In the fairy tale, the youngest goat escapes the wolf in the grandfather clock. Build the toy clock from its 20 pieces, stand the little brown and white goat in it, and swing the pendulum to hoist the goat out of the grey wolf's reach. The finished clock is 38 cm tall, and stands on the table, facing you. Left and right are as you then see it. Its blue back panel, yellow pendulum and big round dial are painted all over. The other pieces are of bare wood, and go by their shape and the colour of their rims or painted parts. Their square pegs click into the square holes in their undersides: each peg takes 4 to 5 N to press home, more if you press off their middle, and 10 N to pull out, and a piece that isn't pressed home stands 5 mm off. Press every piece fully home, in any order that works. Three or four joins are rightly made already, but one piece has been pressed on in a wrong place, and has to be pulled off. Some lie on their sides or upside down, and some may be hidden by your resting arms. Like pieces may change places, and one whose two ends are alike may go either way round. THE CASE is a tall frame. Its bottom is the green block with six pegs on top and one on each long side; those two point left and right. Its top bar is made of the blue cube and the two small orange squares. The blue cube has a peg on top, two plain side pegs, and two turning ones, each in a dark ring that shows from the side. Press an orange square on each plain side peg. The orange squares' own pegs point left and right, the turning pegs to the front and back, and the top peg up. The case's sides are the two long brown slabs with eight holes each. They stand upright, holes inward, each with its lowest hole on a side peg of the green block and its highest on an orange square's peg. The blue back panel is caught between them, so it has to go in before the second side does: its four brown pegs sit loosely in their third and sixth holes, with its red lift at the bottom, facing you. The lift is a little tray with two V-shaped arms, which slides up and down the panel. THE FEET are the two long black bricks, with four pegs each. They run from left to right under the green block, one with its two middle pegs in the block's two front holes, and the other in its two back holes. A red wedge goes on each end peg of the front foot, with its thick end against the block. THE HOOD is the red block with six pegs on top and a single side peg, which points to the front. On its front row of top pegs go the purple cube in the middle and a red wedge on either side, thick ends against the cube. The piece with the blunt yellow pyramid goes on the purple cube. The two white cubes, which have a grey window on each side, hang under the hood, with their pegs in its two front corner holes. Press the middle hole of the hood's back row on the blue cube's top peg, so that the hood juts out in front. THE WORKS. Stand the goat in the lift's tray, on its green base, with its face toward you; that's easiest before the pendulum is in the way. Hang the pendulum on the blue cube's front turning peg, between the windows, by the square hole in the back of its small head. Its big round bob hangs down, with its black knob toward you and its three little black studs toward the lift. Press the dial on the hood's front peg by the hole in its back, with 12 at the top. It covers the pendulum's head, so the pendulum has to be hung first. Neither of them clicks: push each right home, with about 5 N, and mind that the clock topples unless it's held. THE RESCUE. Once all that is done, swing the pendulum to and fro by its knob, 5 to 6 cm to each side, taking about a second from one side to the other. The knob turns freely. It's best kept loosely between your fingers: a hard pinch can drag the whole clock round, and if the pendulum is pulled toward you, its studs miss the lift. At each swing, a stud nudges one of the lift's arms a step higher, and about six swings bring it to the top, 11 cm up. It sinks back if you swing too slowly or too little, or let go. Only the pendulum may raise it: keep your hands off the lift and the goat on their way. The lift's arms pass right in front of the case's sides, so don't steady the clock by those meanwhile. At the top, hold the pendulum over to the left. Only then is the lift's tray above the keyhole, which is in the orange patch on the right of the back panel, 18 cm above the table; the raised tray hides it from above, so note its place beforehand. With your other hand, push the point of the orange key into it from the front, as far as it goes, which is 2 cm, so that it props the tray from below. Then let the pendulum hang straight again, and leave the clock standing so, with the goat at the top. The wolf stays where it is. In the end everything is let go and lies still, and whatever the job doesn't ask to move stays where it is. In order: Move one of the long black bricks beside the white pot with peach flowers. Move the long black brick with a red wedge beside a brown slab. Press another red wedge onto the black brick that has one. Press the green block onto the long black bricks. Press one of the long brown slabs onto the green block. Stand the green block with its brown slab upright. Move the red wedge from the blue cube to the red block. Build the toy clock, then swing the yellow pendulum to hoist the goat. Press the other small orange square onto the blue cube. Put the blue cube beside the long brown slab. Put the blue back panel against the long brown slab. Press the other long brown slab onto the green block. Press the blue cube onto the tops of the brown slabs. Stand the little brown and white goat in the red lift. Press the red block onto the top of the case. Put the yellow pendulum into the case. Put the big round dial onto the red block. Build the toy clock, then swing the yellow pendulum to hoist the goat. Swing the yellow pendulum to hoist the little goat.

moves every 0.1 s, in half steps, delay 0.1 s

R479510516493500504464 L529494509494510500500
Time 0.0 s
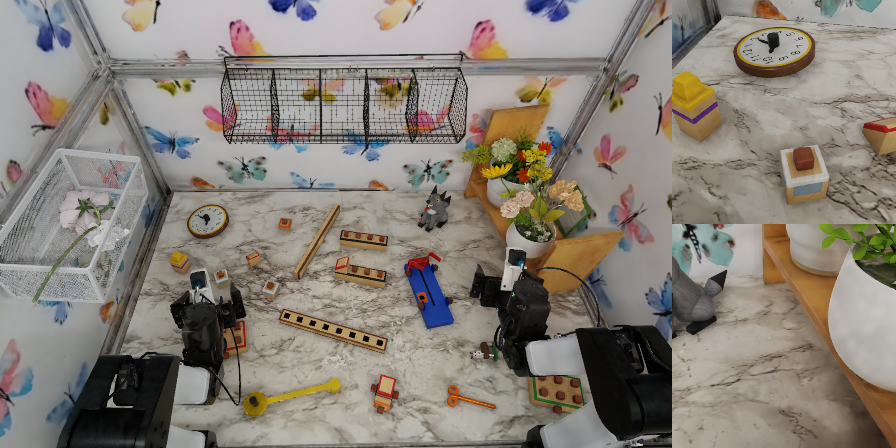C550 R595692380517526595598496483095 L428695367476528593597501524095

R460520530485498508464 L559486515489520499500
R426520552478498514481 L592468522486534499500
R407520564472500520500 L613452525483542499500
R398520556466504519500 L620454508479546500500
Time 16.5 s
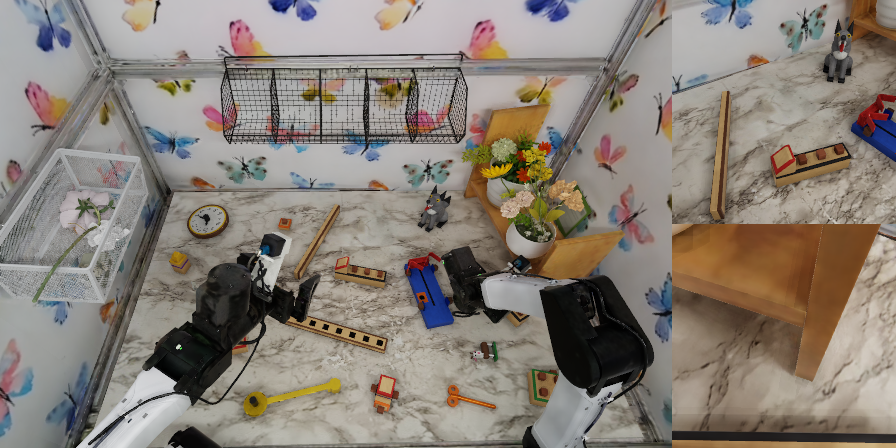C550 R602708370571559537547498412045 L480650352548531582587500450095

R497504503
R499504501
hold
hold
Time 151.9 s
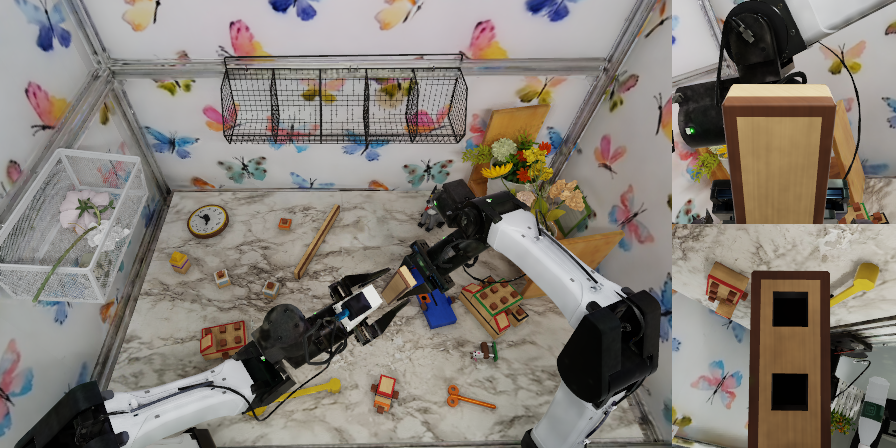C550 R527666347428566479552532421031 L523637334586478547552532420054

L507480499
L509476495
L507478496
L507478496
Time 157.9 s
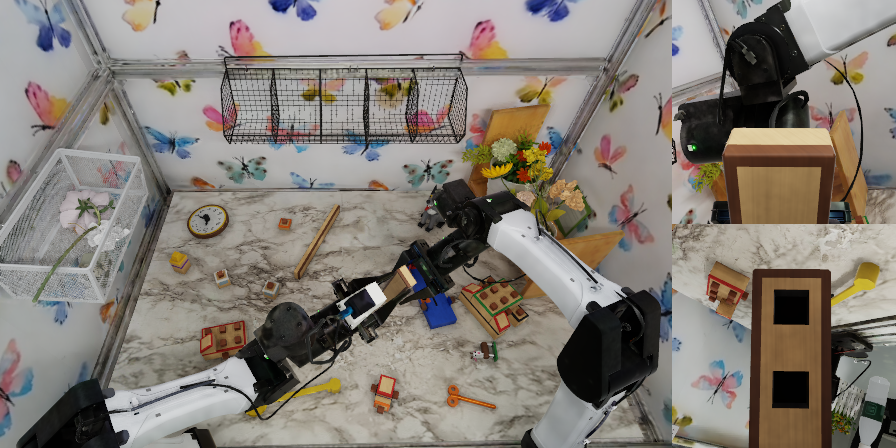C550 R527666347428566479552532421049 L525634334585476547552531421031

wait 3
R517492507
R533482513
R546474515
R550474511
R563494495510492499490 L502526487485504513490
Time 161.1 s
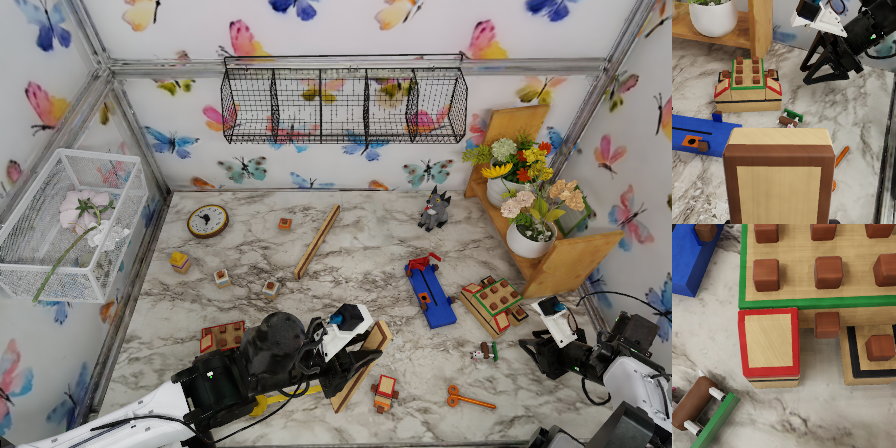C550 R600702341467568565590501544040 L514653316588531536540495408031

R492528500 L500472503503500495490
R501518499 L499476501
R500516497 L499484501
R499500493 L499492499
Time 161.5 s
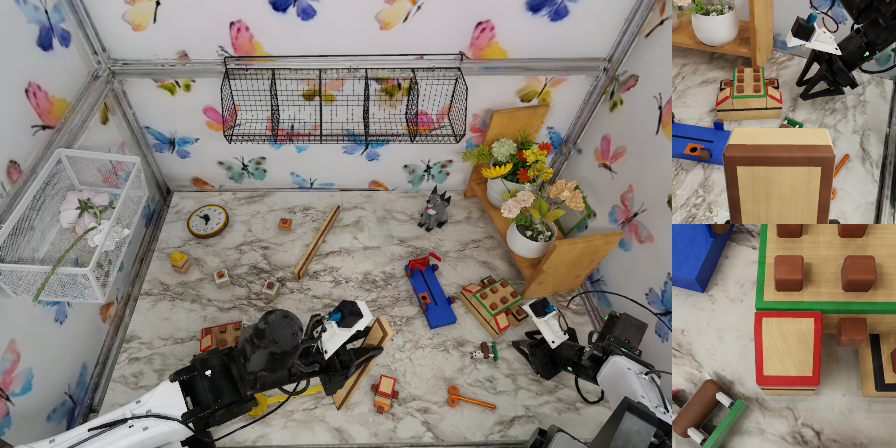C550 R599704342465569564588500547040 L514650317588529537540495408031

R496486490 L497494500
R496488490 L497494500
R499492493 L499494499
R500502494 L499494499
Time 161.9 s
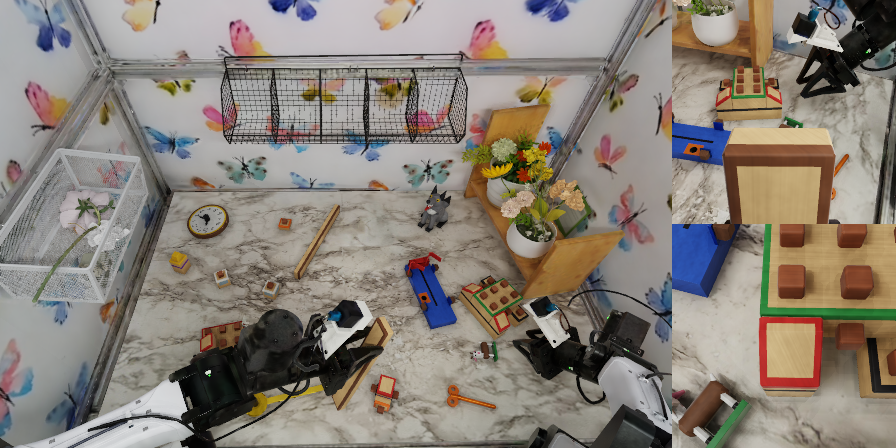C550 R598702341466568564588500547040 L514650317588529537540495408031

R499506493 L497494500
R500504497 L497494500
R500504497 L497494500
R501504499 L497494500
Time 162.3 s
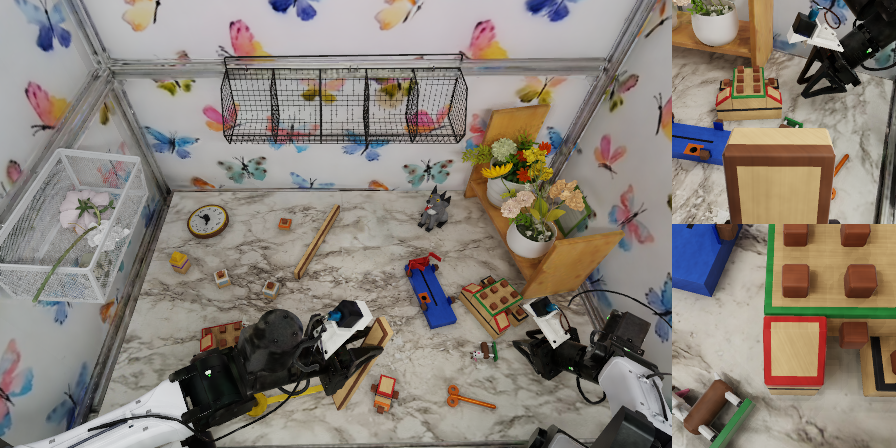C550 R598702341465569564588501547040 L514650317588529537540495408031

R503504497 L497494500
R501504499 L499494499
R501504499 L499494499
R501504499 L500494500
R503504497 L500496500
R501504499 L500496500
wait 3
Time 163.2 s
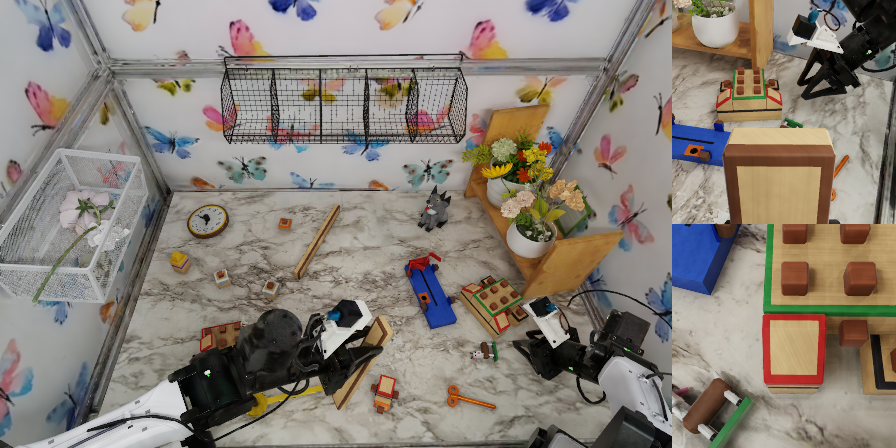C550 R598702341466569563588501547040 L514650317588529537540495408031

hold
hold
hold
hold
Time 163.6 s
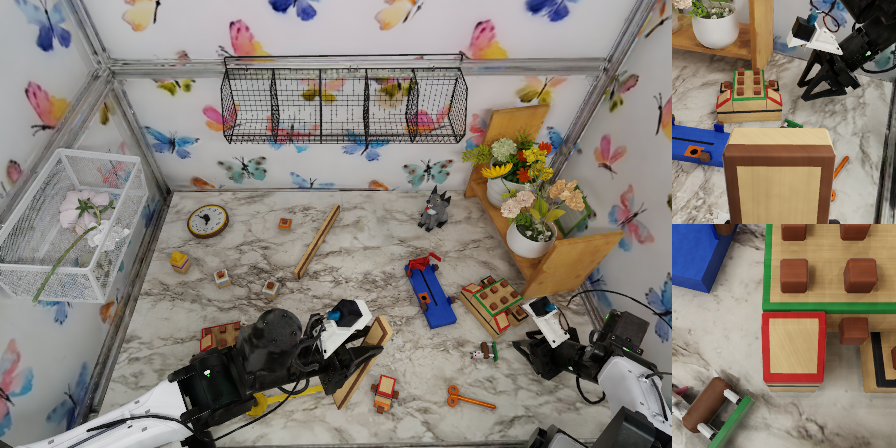C550 R598702341466570563589501546040 L514649317588529537540495408031

hold
R498504504
R497508508501500499500
R496512514
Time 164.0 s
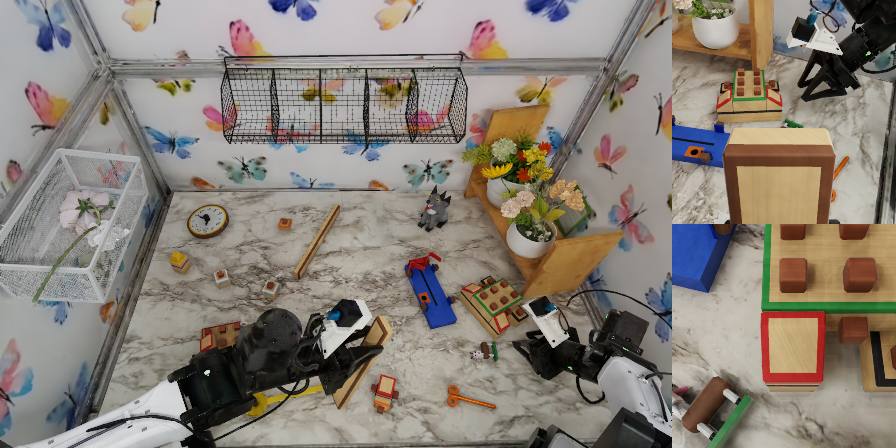C550 R598702341467570563589501546040 L514649317588529537540496408031

R496518517
R495524515
R495528512
R496526514
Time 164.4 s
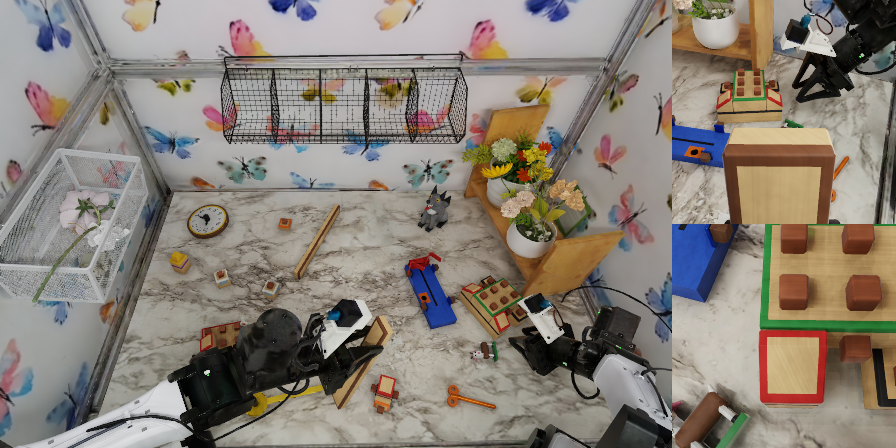C550 R597703343467570563588500547040 L514649317588529537540496408031

R496526514
R495528515
R493530517
R490534525
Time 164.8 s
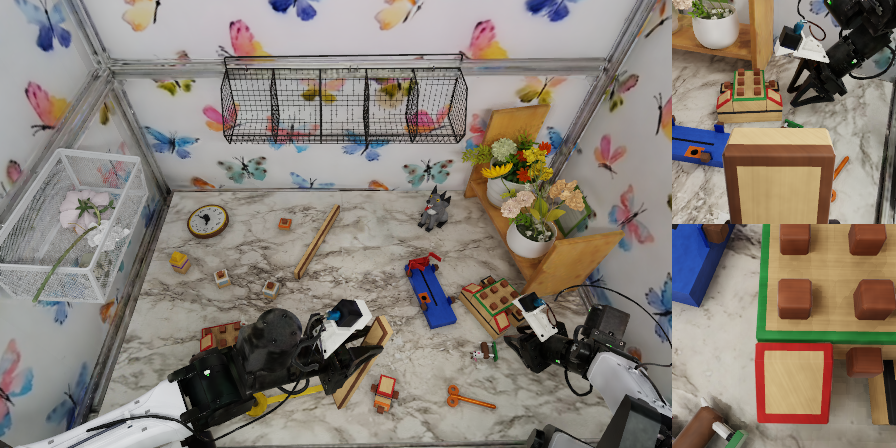C550 R595706345466570563588500547040 L514649317588529537540496408031

R490538531
R491536529
R496530525504506499500
R499522520506506498500
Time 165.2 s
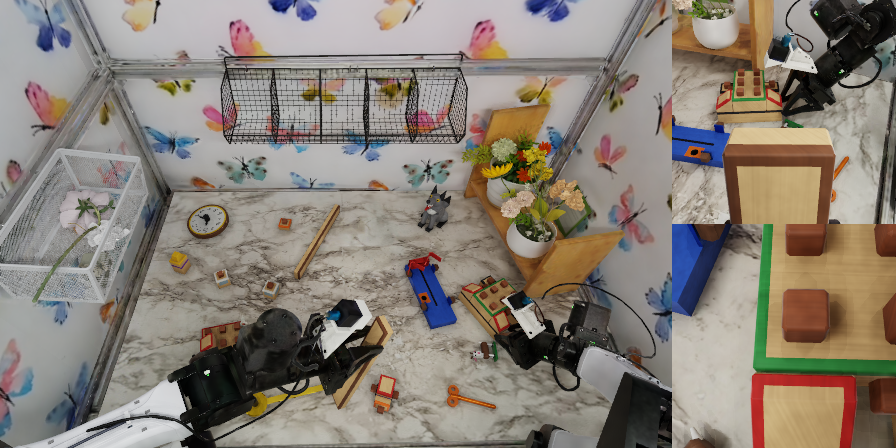C550 R593711349466571561588501548040 L514649317588529537540496408031

R501518516506504498500
R502514511
R502510506
R501510504
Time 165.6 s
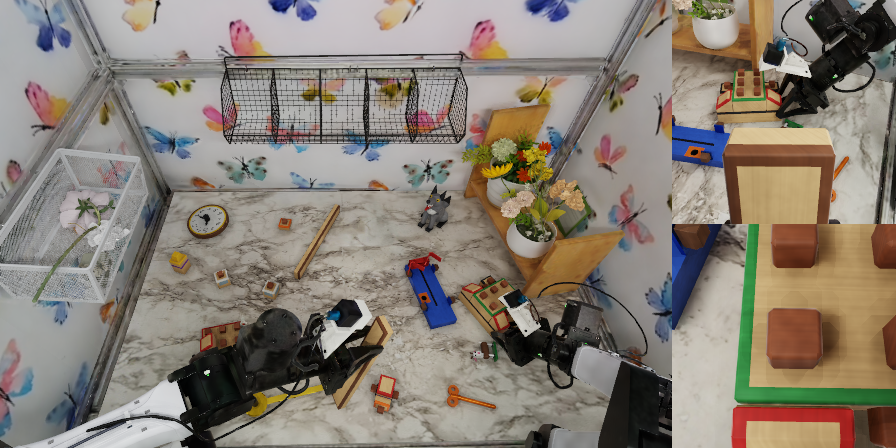C550 R593713351467570563589500546040 L514649317588529537540496408031

R499512501
R500512500
R500512497
R500510497
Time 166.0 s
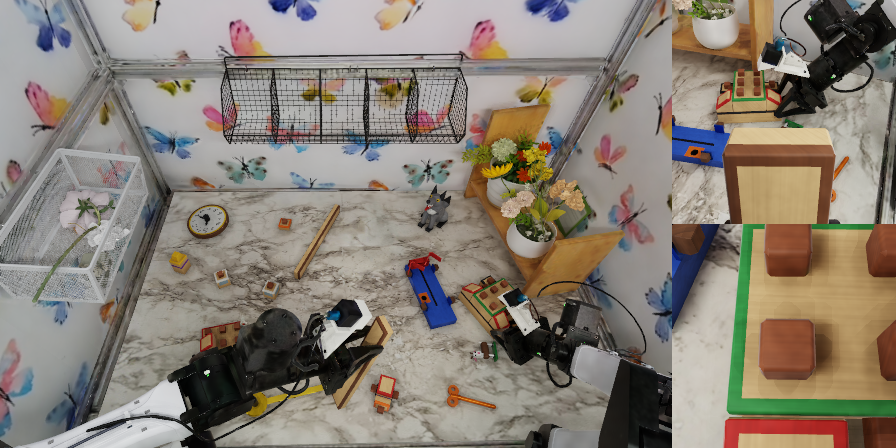C550 R593713352467570564589499546040 L514649317588529537540496408031

R500510497
R500510497
R500510497
R500510497
R500510497
R499510496
R500506497
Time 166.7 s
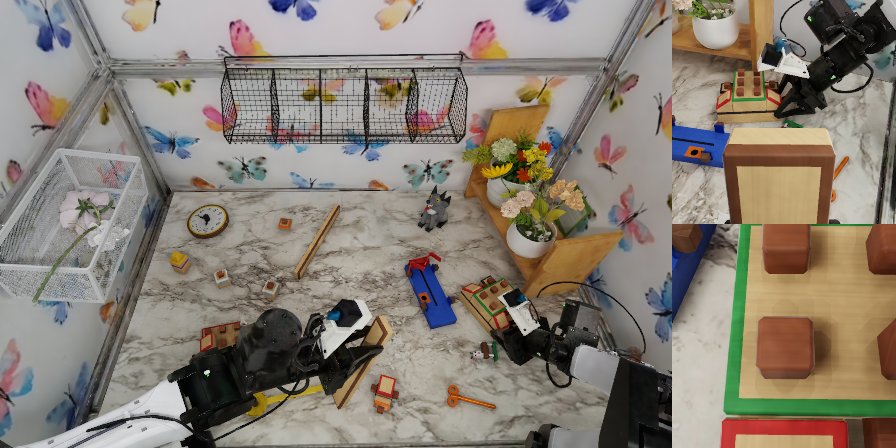C550 R593713352467570564589499546040 L514649317588529537540496408031

R500504497
R500504497
R499504496
R499504496
R499504496
R500504497
R500504497
R499504496
R499504496
R499504496499500501476
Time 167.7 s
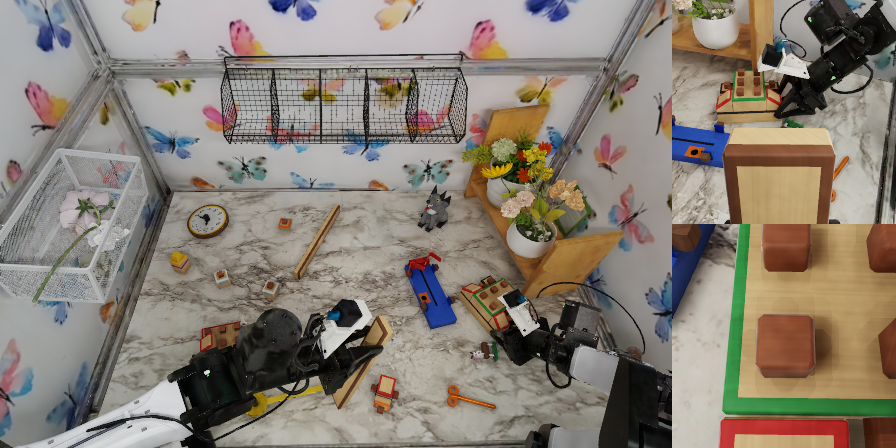C550 R593714352468569564589499546040 L514649317588529537540496408031

R499504496499500501476
R500504497499500501485
R500504497497500500485
R500504497497500500485
R500504497
R500504497
R500504497
R500504497
R500504497
R500504497
R500502497
R500502497
R500502497
R500502497
R500504497
R500502497
R500504497
R500488494494502502490
R500474492493502504490
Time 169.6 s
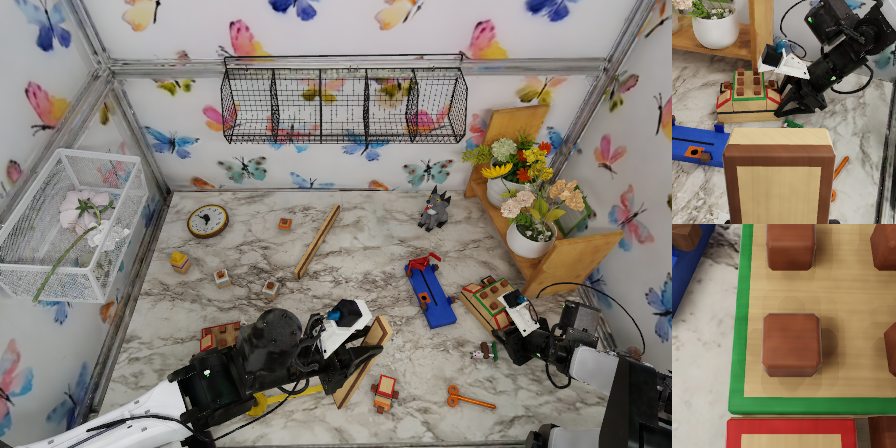C550 R593714352468569564589499546032 L514649317588529537540496408031

R498452491493500504490
R495432494
R486402526517490498490
R478372562539480492490
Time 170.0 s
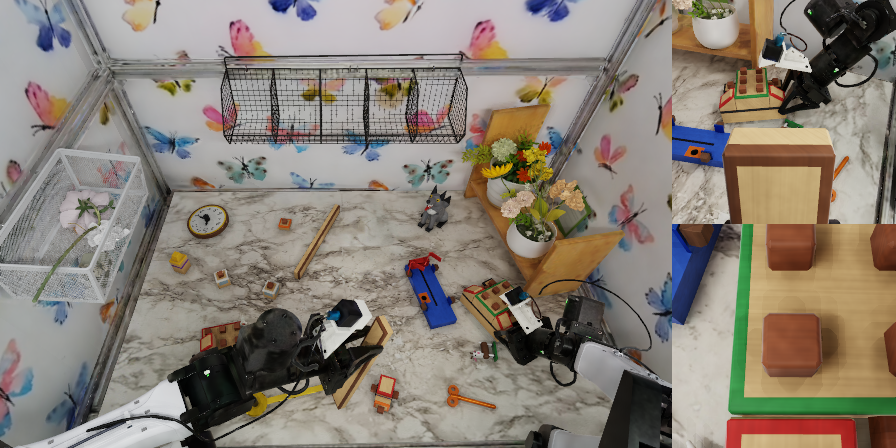C550 R592710350468574559589503545032 L514649317588529537540496408031

R463370581556468488490
R454376587565460485490
R446392578568452483490
R442394576570448483490
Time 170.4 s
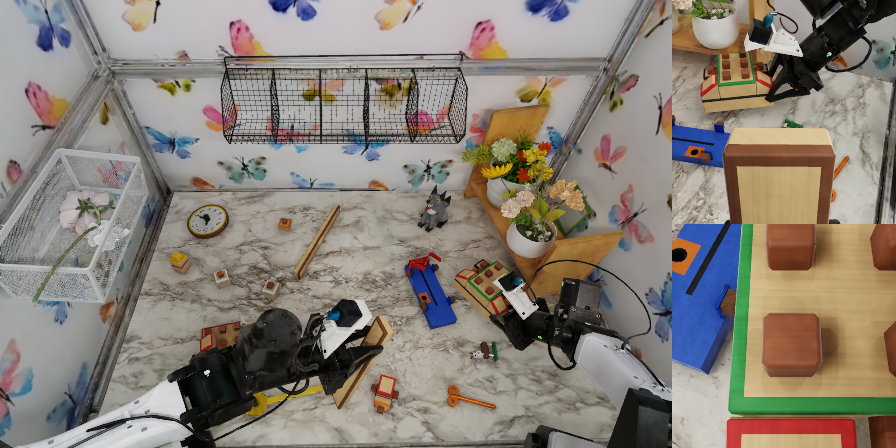C550 R587701356464569562583494555032 L514649317588529537540496408031

R437388577576446483490
R433384578579444483490
R428380572582444484490
R427376568583444485490
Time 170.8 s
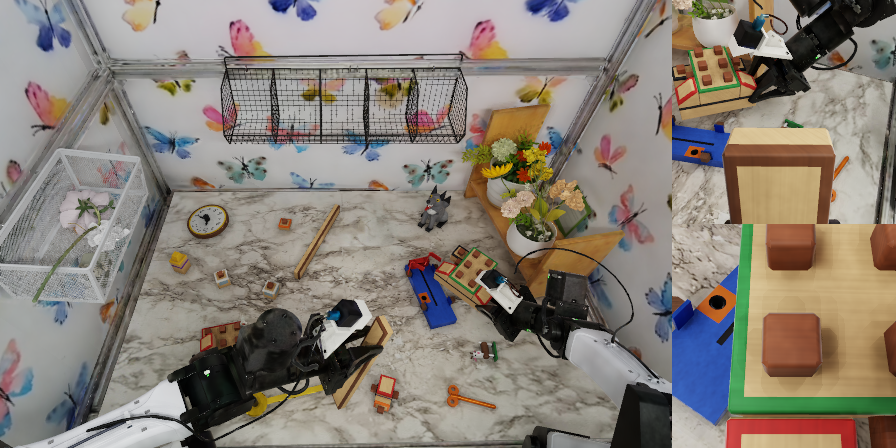C550 R579696361455561565568477569032 L514649317588529537540496408031

R423372561584444487490
R422370556586444488490
R419368548584446489490
R415368540586446491490
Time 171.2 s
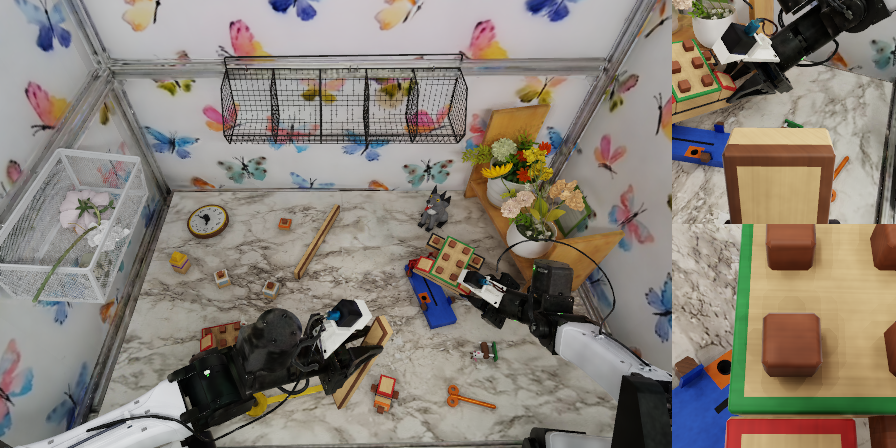C550 R568690366444550566549456576032 L514649317588529537540496408031

R416366532586446491490
R413366526587446492490
R415366519588448494490 L498498507489498491490
R414368512587448495490 L495496512478494482490
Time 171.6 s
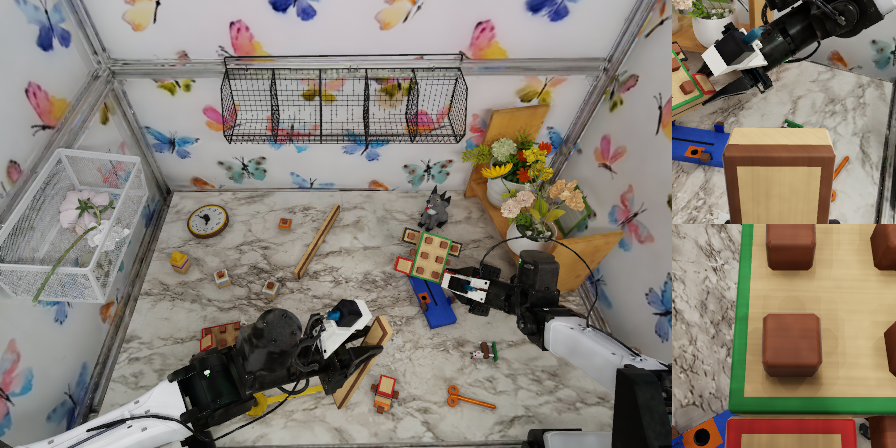C550 R557683368432539562529436571032 L514649317588529537540495408031

R415370504588450497490 L492492518462492469490
R415368498589450498490 L493492517450490459490
R416370489588450499490 L492498515440492454490
R419370484589452501490 L492496512438494451490
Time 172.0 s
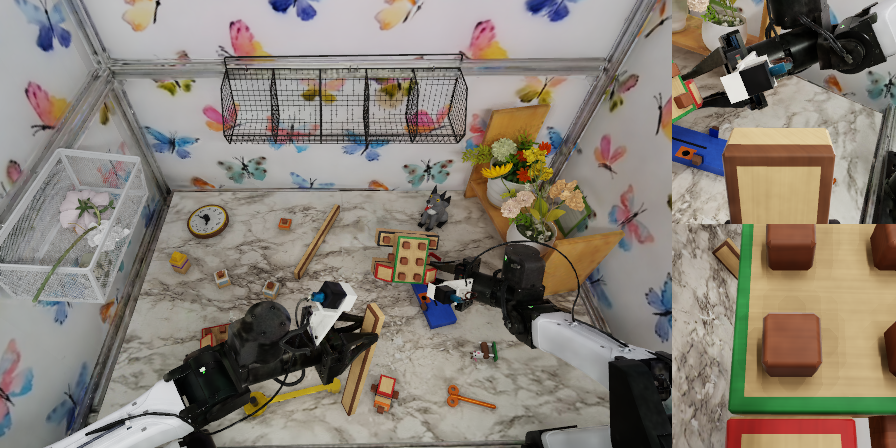C550 R545676368421527555512419557032 L512648321589523539544475413031

R421378477585454502490 L489494512435494451490
R424388471582456502490 L488494511434494449490
R434398473573460504490 L484496509432496451490
R443404475566466505490 L481500512432496451490
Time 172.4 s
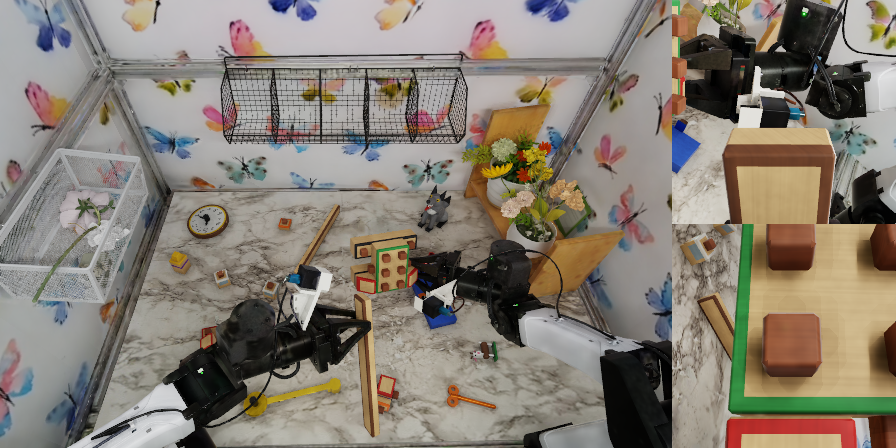C550 R534669364411517543500407536032 L509647324591514539539441429031

R458410483558474505490 L480502510431498452490
R467416487551478506490 L478502509431500452490
R479422492542484508490 L477502507432502454490
R486428494535488509490 L476502506432502454490
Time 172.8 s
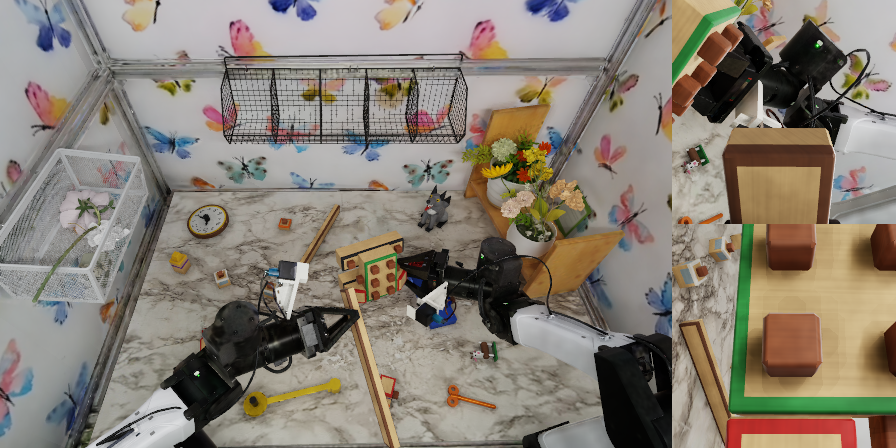C550 R528666362408513536495403523032 L505647327591506541526415455031

R496442493532490509490 L471502510432500451490
R500452492531490510490 L466502516434496449490
R500452492528490510490 L480514529439494455490
R499456490525490510490 L496526538444494464490
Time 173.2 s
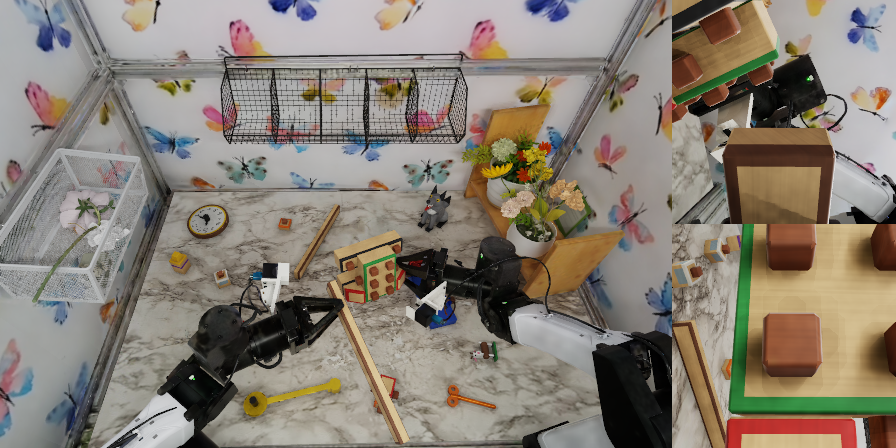C550 R527666362407512535495402519031 L500647330590498544506401485031

R499454490524492508490 L522524528459500478490
R499452490524492508490 L537524523468504491490
R499454490524492508490 L528510510482504495490
R499454490524492508490 L517488501492502494490
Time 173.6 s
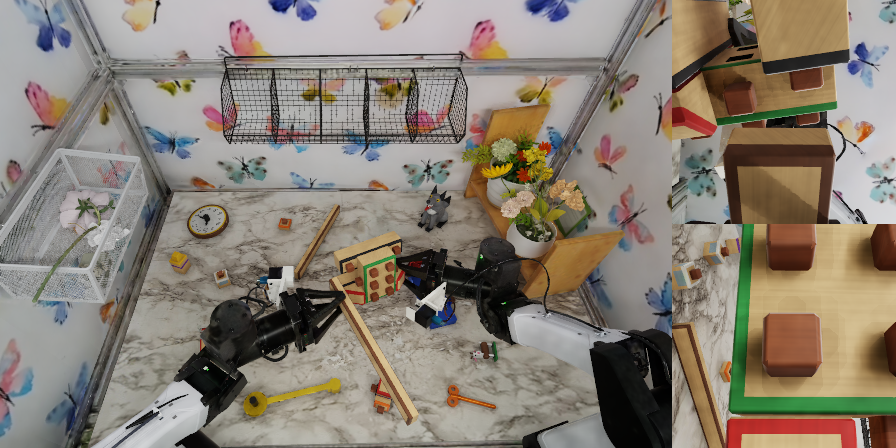C550 R527666362407511534495402518031 L503653335589502545498400507031

R500454492524492508490 L507476499499500493490
R500454492522492507490 L504484499
R500456492521492508490 L502492490
R500456492521494508490 L500494479
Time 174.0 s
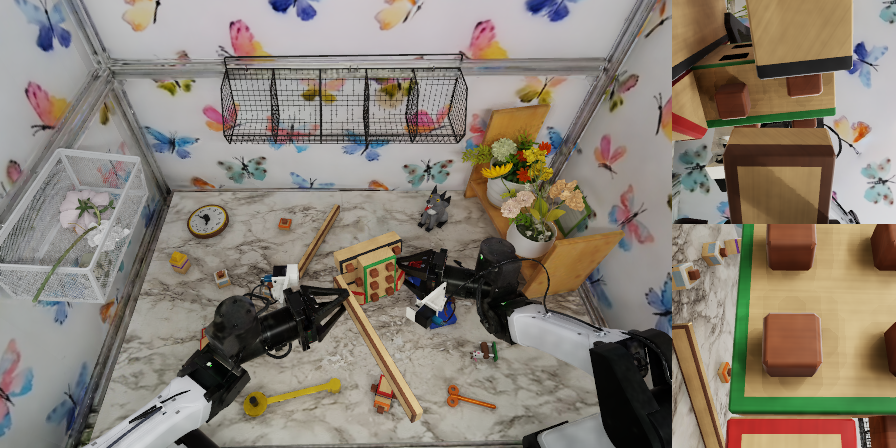C550 R527666362407510534495402517031 L504651335590501544497400509031

R500456492521494508490 L501496480
R500456492521494508490 L501504489
R500456492521494508490 L501518499493498501490
R500454492521494508490 L503524503491498502490
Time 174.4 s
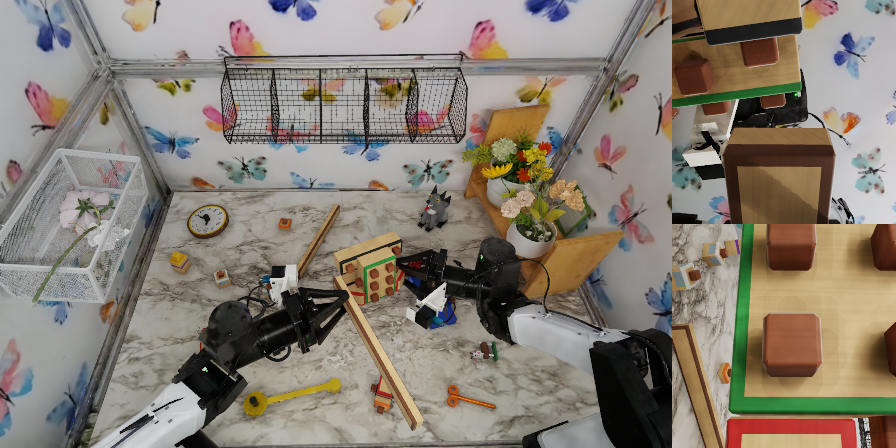C550 R527666362407510534495402517031 L503648333590497543494400506031

R502454493521494508490 L503522500494498502490
R502456493519494507490 L503522500494498502490
R500458494518496508490 L501522501494498502490
R500460494517496507490 L503522500494498502490
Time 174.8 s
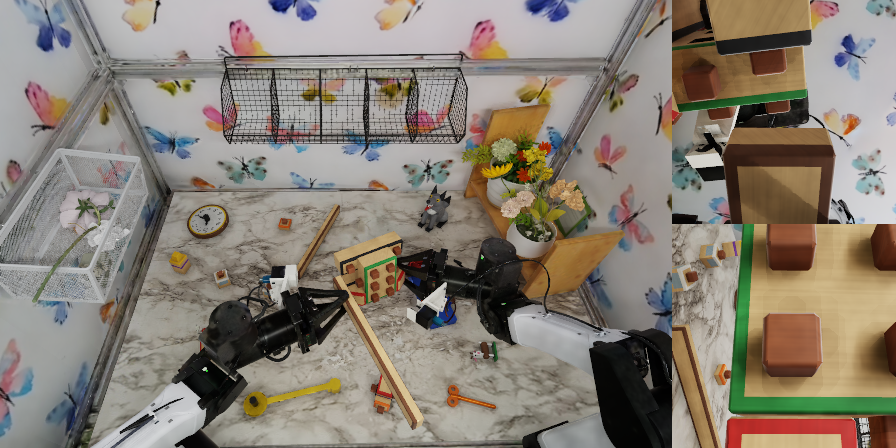C550 R527665362406510533496401516031 L503648333590497543494400506031

R500460494517496507490 L503522500494498502490
R500462494517496507490 L503522500494498502490
R500460494517496507490 L503522500494500502490
R500462494517496507490 L503522500494500502490
R500460494517496507490 L503520500494500502490
R500460494517496507490 L501520499494500502490
R500462494517496507490 L501520499494500502490
R500460494517496507490 L501520499494500502490
R500460494517496507490 L501518499494500502490
R500460494517496507490 L501520499494500502490
R500462494517496507490 L501518499
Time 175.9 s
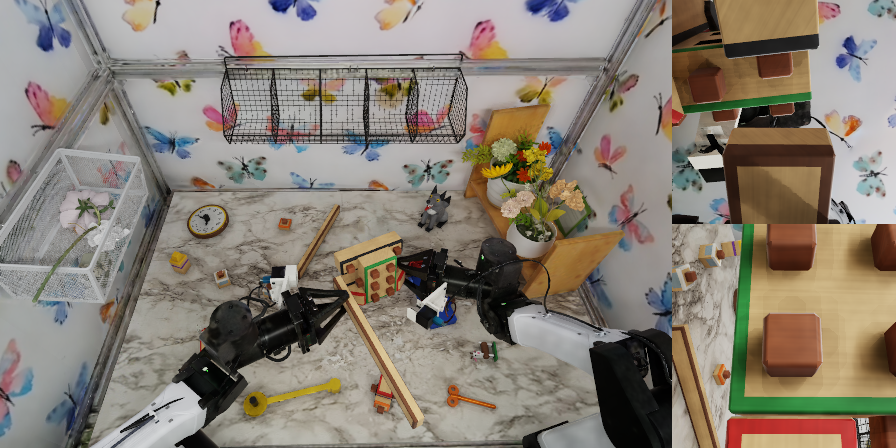C550 R527665362406509533496401515031 L503648333590498544494400507031

R500460494517496507490 L501518499
R500464494515496505490 L501516499
R502466496515496505490 L501516499
R502466496514498506490 L501516499
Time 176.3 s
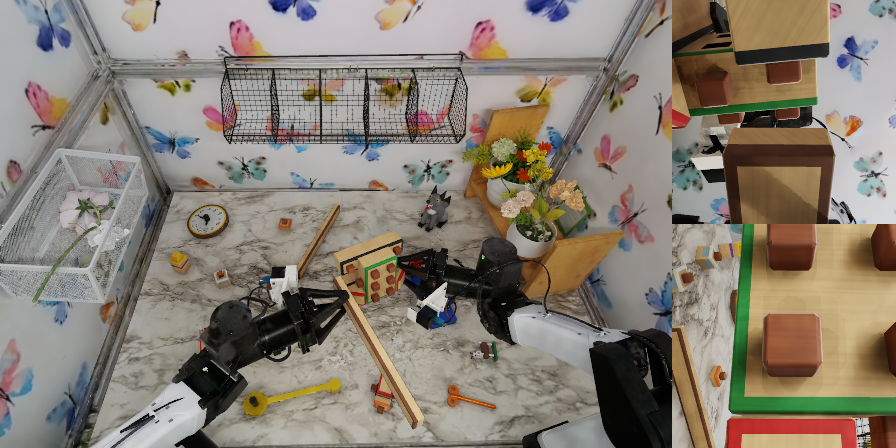C550 R527664361406508533496401514031 L503648333590498544495400507031

R502466496515498505490 L501516499
R502468496512498505490 L501516499
R502470496512498505490 L501514499
R502470496512498505490 L501510501
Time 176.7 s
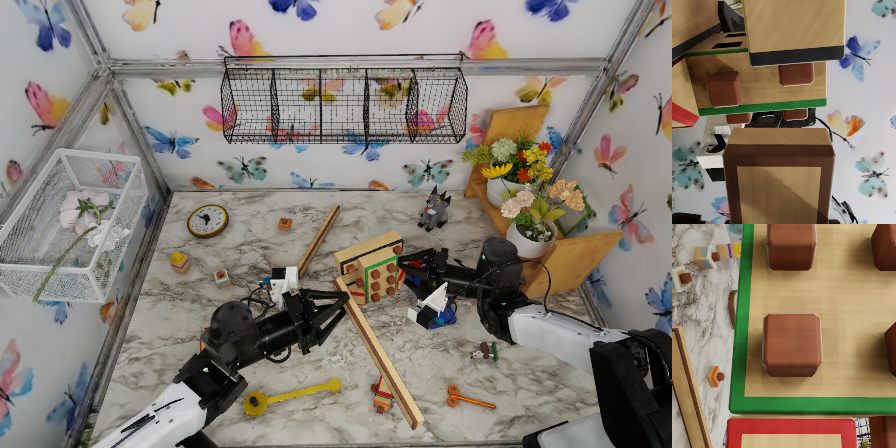C550 R527664361406508533496401513031 L504649333590499544495400507031

R502470496512498505490 L501510501
R502470496512498505490 L500510500
R502470496512498505490 L500508500
R502472496511498503490 L500508500
R502476496508498503490 L500508500
